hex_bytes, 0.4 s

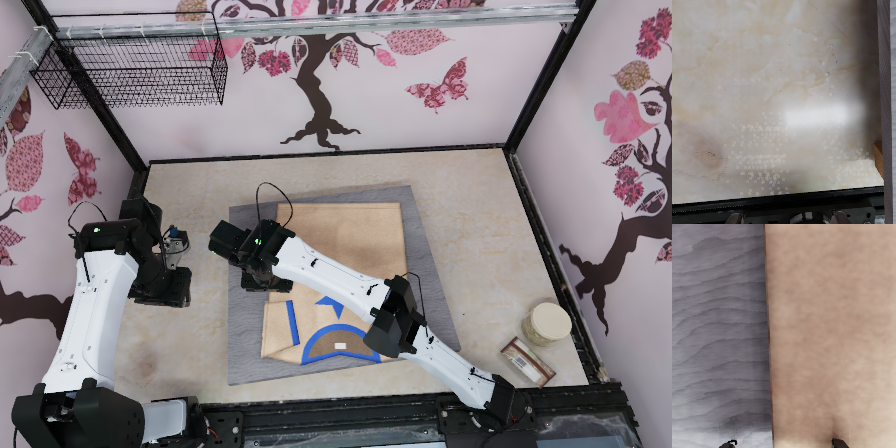R -154 799 364, -9 98 20, 100 9 0, 43. L -328 731 299, 0 100 3, 100 0 -10, 41. Camera 922, -1 84 54, 100 1 0

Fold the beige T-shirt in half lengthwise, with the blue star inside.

7EF7F87FC8447977CBDDC8008008008008008008CE
